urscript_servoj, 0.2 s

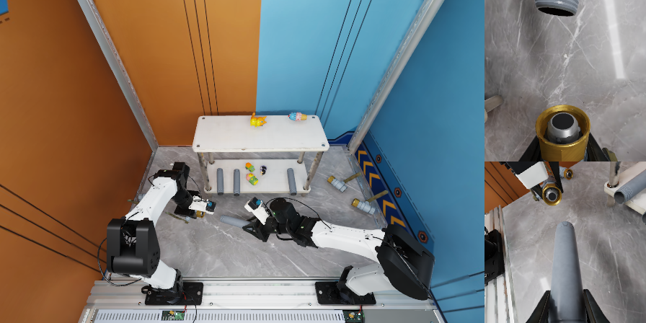R joints 51 82 39 8 -19 7, 205 40 131, 24 81 -54, 86 -43 -27, 33. L joints -3 89 67 -67 14 102, 269 249 114, 1 -23 -97, -96 26 -7, 40. Camera -124 53 893, 65 1 -76, 0 -100 -1
servoj([0.8970, 1.4228, 0.6890, 0.1457, -0.3264, 0.1140]) # right
rq_move(166) # right
servoj([-0.0525, 1.5565, 1.1751, -1.1648, 0.2367, 1.7754]) # left
rq_move(148) # left

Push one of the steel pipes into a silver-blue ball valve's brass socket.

servoj([0.9107, 1.4390, 0.7347, 0.1992, -0.3747, 0.1007]) # right
rq_move(255) # right
servoj([-0.0766, 1.4930, 1.1893, -1.2077, 0.2527, 1.8092]) # left
rq_move(255) # left
